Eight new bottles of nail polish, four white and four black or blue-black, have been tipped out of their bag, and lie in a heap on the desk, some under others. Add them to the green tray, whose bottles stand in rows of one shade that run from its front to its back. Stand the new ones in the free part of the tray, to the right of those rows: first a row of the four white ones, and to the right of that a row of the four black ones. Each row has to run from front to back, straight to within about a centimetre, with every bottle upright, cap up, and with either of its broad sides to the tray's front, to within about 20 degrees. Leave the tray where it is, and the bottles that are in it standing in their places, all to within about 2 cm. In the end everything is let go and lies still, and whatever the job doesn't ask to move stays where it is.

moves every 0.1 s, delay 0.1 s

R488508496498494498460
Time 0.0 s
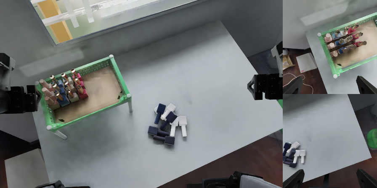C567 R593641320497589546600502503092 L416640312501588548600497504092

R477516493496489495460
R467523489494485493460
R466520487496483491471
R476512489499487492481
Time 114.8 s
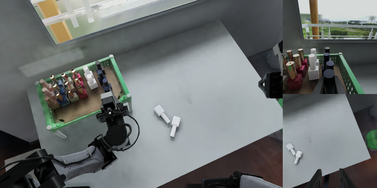C567 R593639320497588548600501503032 L471663328473498596596496527016

L503511501498500503490
L503508501498500502521
L502504500499500501521
L502502500500500500516
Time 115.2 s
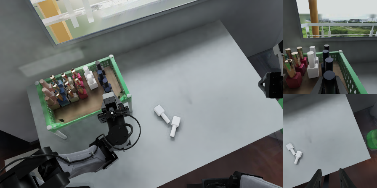C567 R593639320497588548600501503032 L472665328473499596596498527028

L502502500
L501501500
hold
hold
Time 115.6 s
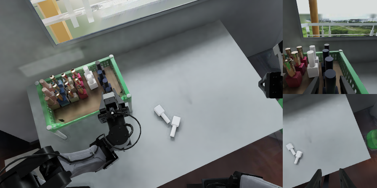C567 R593639320497588548600501503032 L472666328472499596596499528036

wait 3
L504484489
L508470477
L513459469498503503500
L514455467496505507500
L515470476493508515500
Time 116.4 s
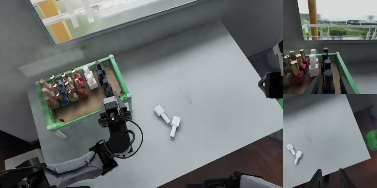C567 R593639320497588548600501503032 L475657321475498597597496524036

L517488483490511522500
L519503490489514526496
L522507494489516527500
L525506496489519525500
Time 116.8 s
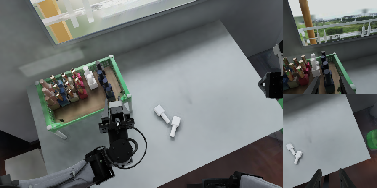C567 R593639320497588548600501503032 L479652315484502599598512516034

L527506497489520524500
L528506497489521523500
L528507497490521522500
L528508497489521522500
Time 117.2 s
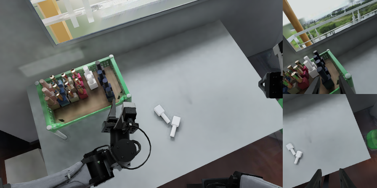C567 R593639320497588548600501503032 L484656315497509600594535499033

L528508497489521521500
L527507498489521520500
L526509498489521520500
L526511497489522520500
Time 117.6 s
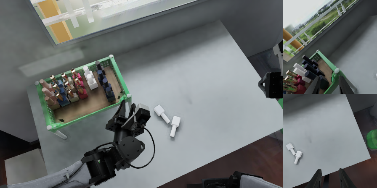C567 R593639320497588548600501503032 L492660315512520597582553479033

L524511498489521520500
L523513499489520521500
L523515500488520521500
L523518500488520522500
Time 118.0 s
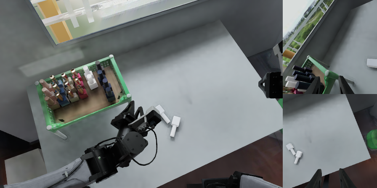C567 R593639320497588548600501503032 L499663314524532592566564460033

L522519499487520522500
L521519498487520521500
L521518498487520521500
L519519498488520521500
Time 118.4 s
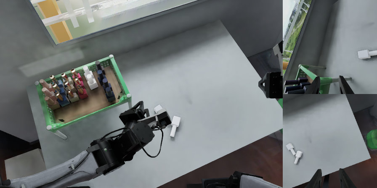C567 R593639320497588548600501503032 L505669315530547583543571444033

L519519497488520521500
L517520497487521521500
L517519497487520520500
L516519497487520520500
